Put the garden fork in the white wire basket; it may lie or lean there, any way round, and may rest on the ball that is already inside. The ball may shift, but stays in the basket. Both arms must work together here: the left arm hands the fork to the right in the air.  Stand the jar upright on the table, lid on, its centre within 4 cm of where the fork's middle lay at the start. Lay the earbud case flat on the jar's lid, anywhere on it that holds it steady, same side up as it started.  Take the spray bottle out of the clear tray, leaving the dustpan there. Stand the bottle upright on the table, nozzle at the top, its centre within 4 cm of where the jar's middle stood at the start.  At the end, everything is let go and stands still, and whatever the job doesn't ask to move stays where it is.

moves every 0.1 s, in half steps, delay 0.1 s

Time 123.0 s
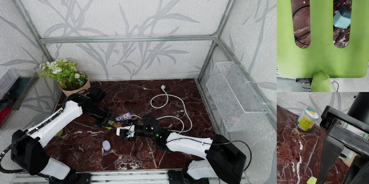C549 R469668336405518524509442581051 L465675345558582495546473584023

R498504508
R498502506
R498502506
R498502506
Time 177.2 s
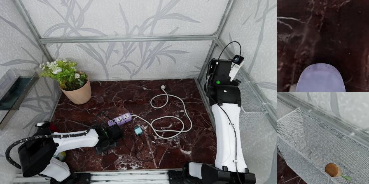C549 R596615366569539561566498425055 L449718331489596524588498547078

L489516503
L485512500
L484512498
L482512497
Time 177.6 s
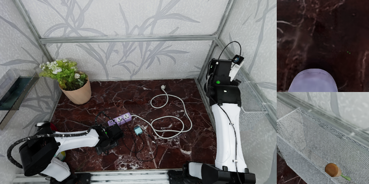C549 R596615366569539561566498425055 L450719332491596525589497546078

L482512497
L482512497
L483512495
L483512495
L483512495
L483512495
L483512495
L485510496
L490506499
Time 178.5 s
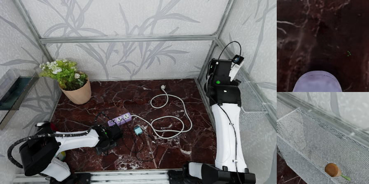C549 R596615366569539561566498425055 L449720332489596525588498547078

L496502501
hold
hold
hold
L498500499500500500460
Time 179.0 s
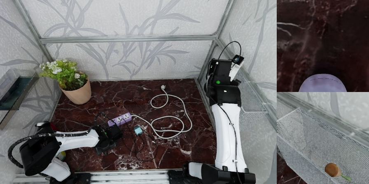C549 R596615366569539561566498425055 L448720332488596525588499547078

L498500499500500500460
L498500499500500500460
L500500500500500500460
L500500500500500500460
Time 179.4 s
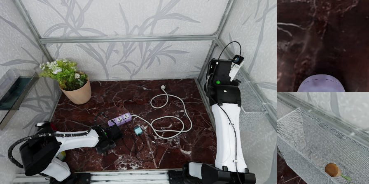C549 R596615366569539561566498425055 L448720332488596525588499547041

L500500500500500500460
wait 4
L490478493497500503490
L481456486494498507490
L459424482495484509490
L447394487498472506490
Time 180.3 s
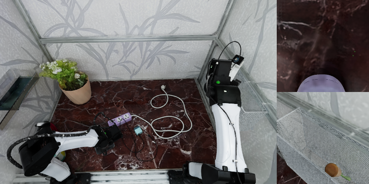C549 R596615366569539561566498425055 L446718330486596522588502548041

L410390481502446507490
L371402470503424511490
L345420453498410514490
L339428445494402513490
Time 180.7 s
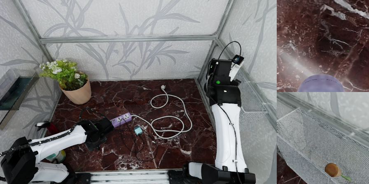C549 R596615366569539561566498425055 L433704330479596520572501569041

L342436439495402509490
L347440437496402505490
L357446439498406501490
L365452442498410499490
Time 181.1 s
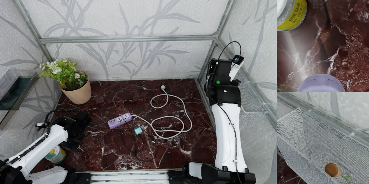C549 R596615366569539561566498425055 L407695324470595505524503597041

L383462459501422496490
L397472475505436495490
L422496491509456496490
L441518504511470497490
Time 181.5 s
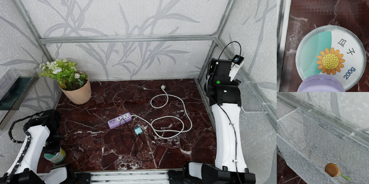C549 R596615366569539561566498425055 L385691317472595490473502596041

L468532512511486497490
L486540513509494496490
L498532514507500496490
L501524517509502498490
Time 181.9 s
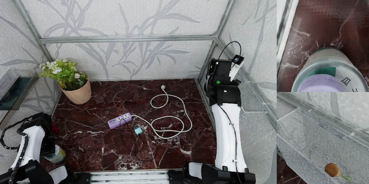C549 R596615366569539561566498425055 L378696316473596488463501593041

L502512515509502498490
L503504513507502498490
L503504511507500498490
L506504510507500498490
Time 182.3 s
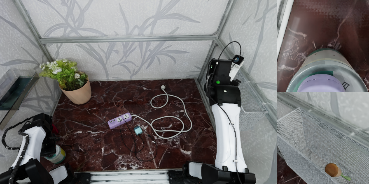C549 R596615366569539561566498425055 L378698317473596489464500593041

L506504510505500497490
L506504508505500497490
L506504508505500497490
L506504508505500497490
L506504508505500497490
L506504508505500497490
L503504505503500497523
L501502502502500499523
L501502502502500499521
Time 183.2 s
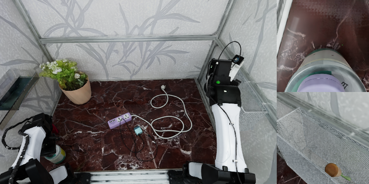C549 R596615366569539561566498425055 L378698317473596490464500593052

hold
L507476491497500497500
L514458481491500493500
L517426490491500493500
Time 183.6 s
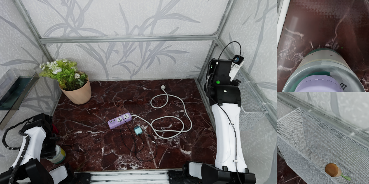C549 R596615366569539561566498425055 L378698317473596490464500593063

L519402505495500496500
L525406513
L532420513493498496500
L529442508493496496500
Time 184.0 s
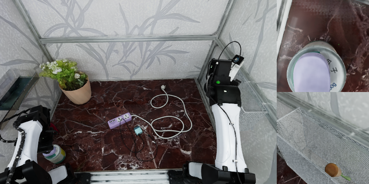C549 R596615366569539561566498425055 L379685321473596491466499594063

L522454512499494498500
L514464508501494498500
L512470510502494499500
L510478503
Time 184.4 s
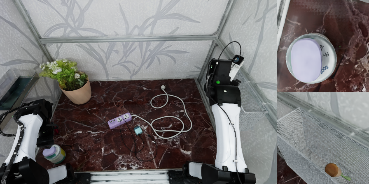C549 R596615366569539561566498425055 L382679324473596490465499594063

L509484498
L508486494
L507486496
L507486496
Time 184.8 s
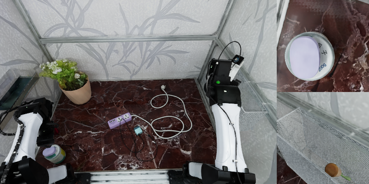C549 R596615366569539561566498425055 L382679325473596490464499593063

L507486498
L507486498
L507486498
L507486498
L507486498
L507486498
L505490497
L504496495
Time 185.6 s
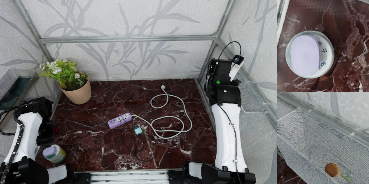C549 R596615366569539561566498425055 L382677325473596491464499593063

L503498497
hold
hold
hold
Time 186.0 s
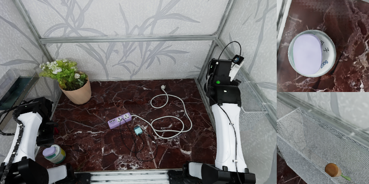C549 R596615366569539561566498425055 L383677324474596490463500593063

hold
hold
hold
hold
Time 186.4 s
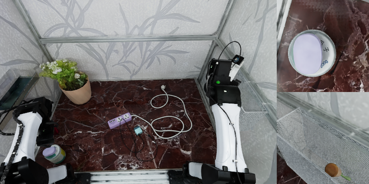C549 R596615366569539561566498425055 L383677324474596490463500593063

hold
hold
hold
hold
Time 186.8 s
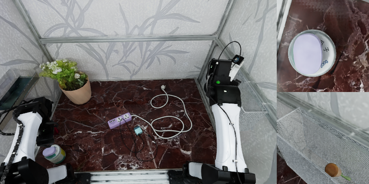C549 R596615366569539561566498425055 L383677324474596490463500593063

hold
hold
hold
hold
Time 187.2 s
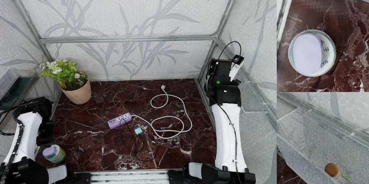C549 R596615366569539561566498425055 L383677324474596490463500593063

done
